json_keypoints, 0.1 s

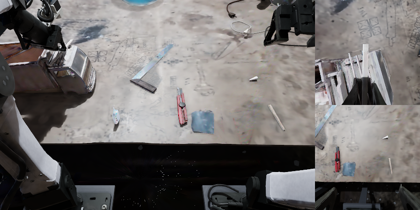R 276 -273 310, 46 1 -89, -1 -100 -2, 92. L 441 328 166, 47 -12 -88, -23 -97 2, 22. Camera -73 12 557, 59 0 -81, 0 -100 0
{"right": {"points": [221.1, -275.0, 416.7, 276.6, -217.4, 311.3, 275.7, -329.1, 308.9]}, "left": {"points": [385.1, 342.9, 270.7, 436.3, 307.9, 166.0, 445.8, 348.3, 165.3]}}

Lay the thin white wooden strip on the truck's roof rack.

{"right": {"points": [221.1, -275.0, 416.8, 276.7, -217.4, 311.4, 275.8, -329.1, 309.0]}, "left": {"points": [382.6, 343.1, 286.7, 433.8, 307.0, 182.0, 443.9, 349.8, 181.4]}}
